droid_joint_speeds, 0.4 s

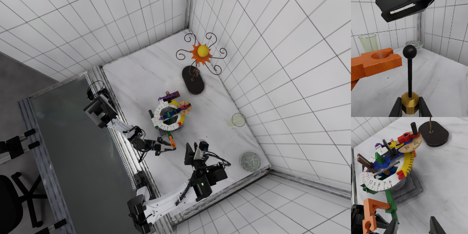R joints -4 98 91 -68 -55 -50, 361 -194 234, 19 81 -56, 85 -42 -32, 38. L joints -71 122 57 63 -38 1, 267 -163 134, 83 -56 -4, -56 -83 -4, 20. Camera 297 -149 976, 8 16 -98, 89 -45 0

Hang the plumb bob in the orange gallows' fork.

[0.00, 0.00, 0.00, 0.00, 0.00, 0.00, 0.62, 0.00, 0.01, 0.01, 0.01, 0.00, 0.00, 1.00]
